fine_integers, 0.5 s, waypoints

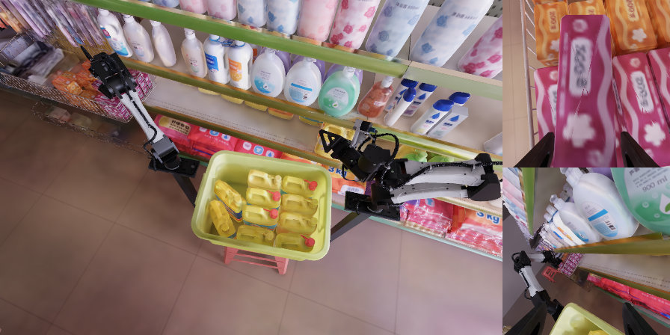R 110 -162 411, 71 70 -7, 45 -53 -72, 72. L 322 879 169, 18 57 -80, 96 -29 1, 62. Camera -407 -17 1077, 45 10 -89, 22 -98 0
10990,-16224,41076,-17849,263,-11680,7164,32179,87912,16941,-21440,-15948,-7225,6214

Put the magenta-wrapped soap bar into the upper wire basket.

10992,-16219,41087,-17847,265,-11682,7244,30943,85075,19525,-21563,-16164,-6865,6342
